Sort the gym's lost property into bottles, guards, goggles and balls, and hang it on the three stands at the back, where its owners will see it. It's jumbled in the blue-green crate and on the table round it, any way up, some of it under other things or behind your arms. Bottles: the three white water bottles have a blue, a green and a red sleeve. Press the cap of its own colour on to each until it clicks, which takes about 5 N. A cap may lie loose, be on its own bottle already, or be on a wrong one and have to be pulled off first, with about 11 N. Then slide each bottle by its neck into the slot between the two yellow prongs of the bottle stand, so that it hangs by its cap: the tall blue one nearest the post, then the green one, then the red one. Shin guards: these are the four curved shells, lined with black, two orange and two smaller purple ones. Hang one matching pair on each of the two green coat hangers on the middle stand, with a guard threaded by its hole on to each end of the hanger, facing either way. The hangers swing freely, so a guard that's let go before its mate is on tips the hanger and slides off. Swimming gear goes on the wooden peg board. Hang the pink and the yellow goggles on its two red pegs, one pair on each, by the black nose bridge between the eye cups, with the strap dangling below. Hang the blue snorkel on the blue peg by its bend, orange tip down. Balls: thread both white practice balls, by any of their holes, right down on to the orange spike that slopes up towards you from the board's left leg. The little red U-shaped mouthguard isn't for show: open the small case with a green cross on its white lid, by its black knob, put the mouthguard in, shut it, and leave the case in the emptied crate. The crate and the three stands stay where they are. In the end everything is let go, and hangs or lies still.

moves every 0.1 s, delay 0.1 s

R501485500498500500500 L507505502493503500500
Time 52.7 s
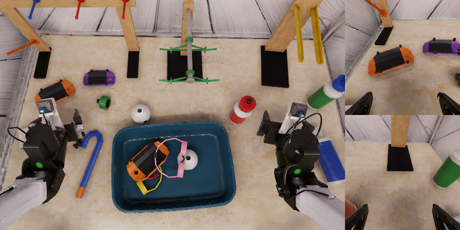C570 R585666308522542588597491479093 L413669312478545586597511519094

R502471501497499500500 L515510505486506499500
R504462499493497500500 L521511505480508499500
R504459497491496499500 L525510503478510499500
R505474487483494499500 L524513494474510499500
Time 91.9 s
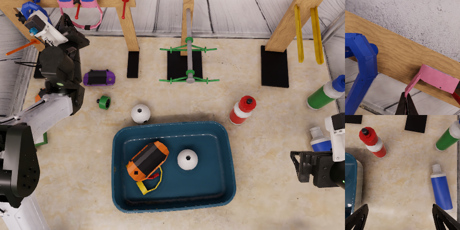C570 R583635273495585553600503505093 L424630373484486598591459509004

L502507497
L502506497
L502504497
L502504497
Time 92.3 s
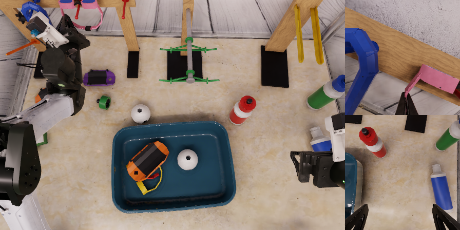C570 R583635273495585553600503505093 L424631373484485598591459509004

L502504497
L502505497
L502504497
L502503498
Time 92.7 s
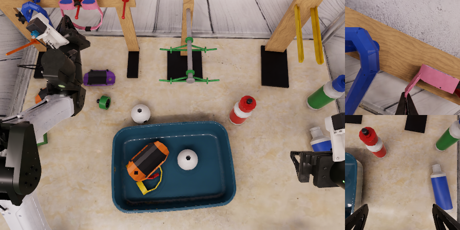C570 R583635273495585553600503505093 L424631372484485597591459509004

hold
hold
hold
hold
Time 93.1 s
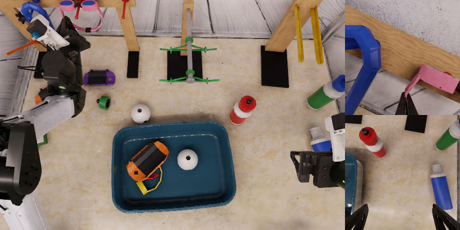C570 R583635273495585553600503505093 L424632372484484597591459509004

hold
hold
R509505504493501496500 L500500500500501500540
R519510509487502493500 L500500500500501500540
R528514513481502490500 L502501499500501500535
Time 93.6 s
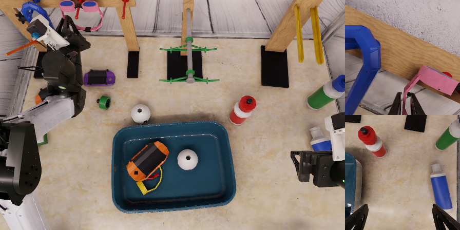C570 R584635273496586551600502504093 L424631372484484597591459508029

R533516512479502487500 L503502497499501500509
R534518507477501486500 L503502497499500500505
R535517504477500486500 L502500498
R536519502475499486495 L500495499
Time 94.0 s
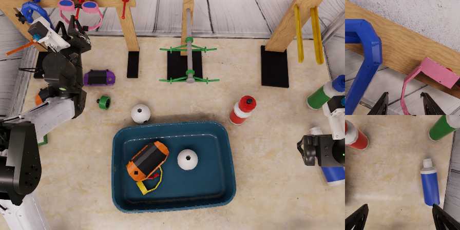C570 R593641279505595531600493503093 L424633371484485598591459508050

R536520501474498487495 L499495499
R535521499474496487492 L499495499
R534521497473496488495 L499495499
R534525494473495488495 L501497489
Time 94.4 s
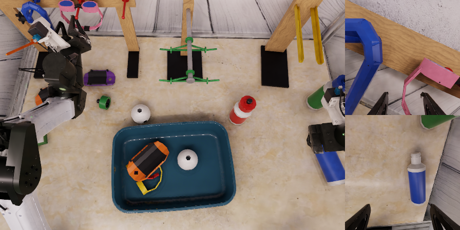C570 R603648283516598509598484507085 L424633371484485598591459508051

R535528493473495489500 L503499478
R527522490479495492500 L503496478
R523525487484496494500 L505485476504500500500
R519528485489496496500 L505476475507500500500
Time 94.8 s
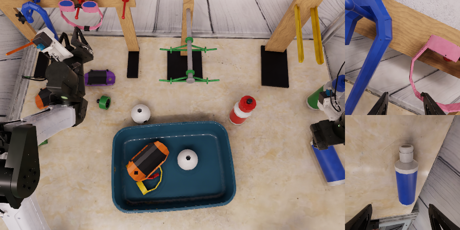C570 R612658284523597489597478514082 L425640366485490598591460510051

R519537485490497497500 L505479469506500500500
R514533487491497498500 L504480477506499500500
R509521493494498498500 L502482475501499503500
R505509496496498498500 L500483470496499506500
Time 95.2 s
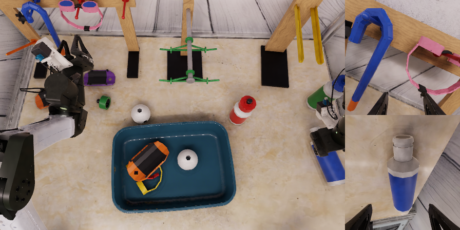C570 R617666281526595483596477517082 L426639359485489598591460509051

R503504496496498499500 L494484470489500509500
R501504493495499499500 L490484478485500511500
R501504492495499500500 L488490485481501512500
R501504492495499500500 L488504486476502512500
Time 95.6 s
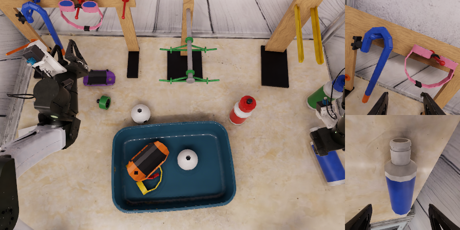C570 R618667281527595484596476517082 L425632350486494599594468512051

R500504493495499500500 L488514482472503512500
R500504493496499500500 L490516479470504512500
R499503493496500501500 L491514472470506511500
R499501495 L491511468471506510500
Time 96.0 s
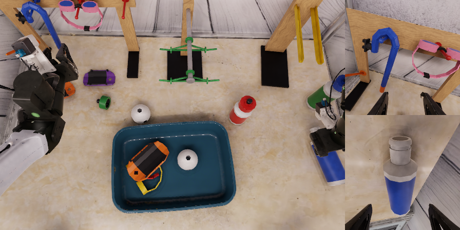C570 R618668281528594482595476519082 L421632345487514598597482516051

R499500497 L492508461471507509500
L493505457472508508500
L495504452473508507500
R500498501 L497504449474508505500
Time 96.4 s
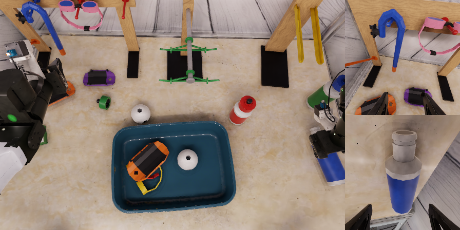C570 R618668279527594479595477519082 L417633334490537592599495513051

R500498502 L499506457478507504500
R500499502 L500506456480507503500
R500499502 L501505454481507502500
R500499502 L501502451481507502500
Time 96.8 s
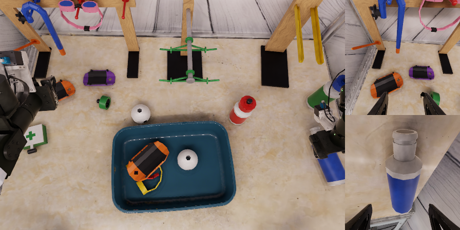C570 R618668279527594479595477519082 L416634321493554584600502507051

R500499502 L502498449483507501500
R500499502 L503497448483507501500
R500499502 L504499447483506500500
R500499502 L505499447484506499500
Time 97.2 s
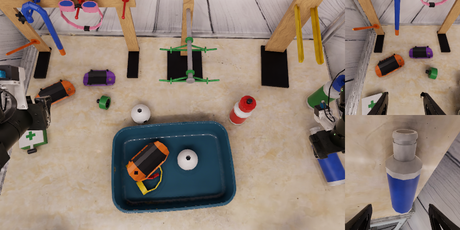C570 R618668279527594479595477519082 L415634307496566575600504501051

R500499502 L506499446484506499500
R500499502 L506500448485506499500
L506499460488505499500
L505499465490504498500
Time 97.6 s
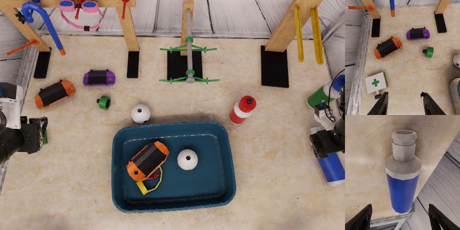C570 R618668279527594479595477519082 L416634293500576565600505495051

L505499469491504498500
L505497471493503498500
L505494475494503498500
L504493478495502498500
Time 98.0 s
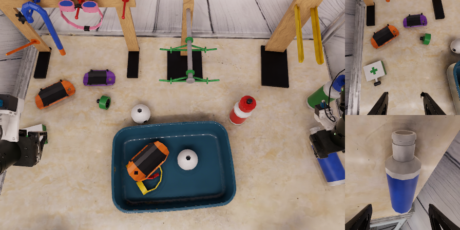C570 R618668279527594479595477519082 L417635285502581559600503492051

L503494482496502498500
L503495483497502499500
L504495483497502499500
L504494484497501499500
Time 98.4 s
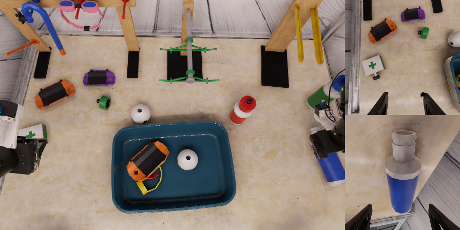C570 R618668279527594479595477519082 L417635281503583556599502490051

L503495485497501498500
L503494488
L502494491
L502493493
